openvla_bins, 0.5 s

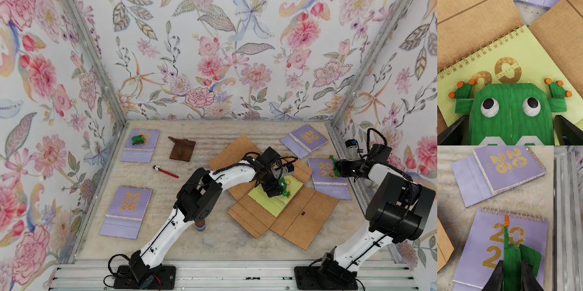R 520 84 962, -13 -6 99, 99 -9 12, 17. L 246 167 964, 57 42 71, 24 74 -63, 89. Camera 878, 1 -64 -77

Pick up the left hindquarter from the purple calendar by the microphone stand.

128 128 128 128 128 128 0 125 113 105 128 129 125 248
